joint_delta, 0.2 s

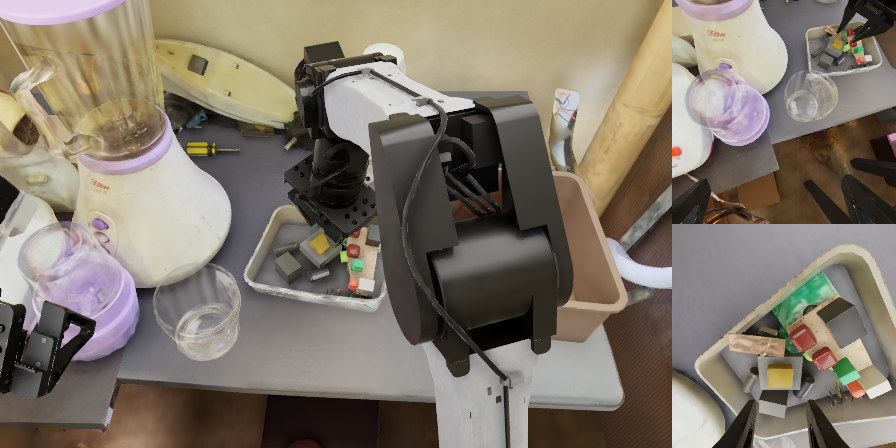R joints 14 117 90 -54 -5 61, 405 -19 71, 12 13 -98, -71 -68 -17, 38. L joints 50 63 60 -72 38 65, 208 227 215, 60 -24 -76, -36 -93 2, 94. Camera -57 -20 665, 62 -2 -78, -3 -100 0

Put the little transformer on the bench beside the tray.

R503507501505503503499 L500500500500500500501
